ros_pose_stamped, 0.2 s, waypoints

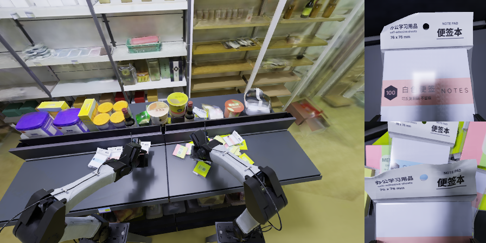R 349 -156 101, 41 -1 -91, -15 -99 -6, 76. L 335 188 97, 62 -4 -78, -3 -100 2, 76. Camera -48 -52 854, 65 0 -76, -1 -100 -1
right_pose: {position: {x: 0.3488, y: -0.1562, z: 0.1010}, orientation: {x: -0.974, y: 0.082, z: -0.209, w: 0.014}}
right_gripper: {position: 0.0756}
left_pose: {position: {x: 0.3352, y: 0.1879, z: 0.0966}, orientation: {x: 0.945, y: -0.009, z: 0.328, w: 0.016}}
left_gripper: {position: 0.0761}

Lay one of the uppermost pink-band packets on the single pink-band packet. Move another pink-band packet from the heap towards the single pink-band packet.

right_pose: {position: {x: 0.3491, y: -0.1219, z: 0.1101}, orientation: {x: -0.968, y: 0.108, z: -0.227, w: 0.006}}
right_gripper: {position: 0.0343}
left_pose: {position: {x: 0.3352, y: 0.2190, z: 0.1054}, orientation: {x: 0.938, y: -0.050, z: 0.339, w: 0.050}}
left_gripper: {position: 0.0351}
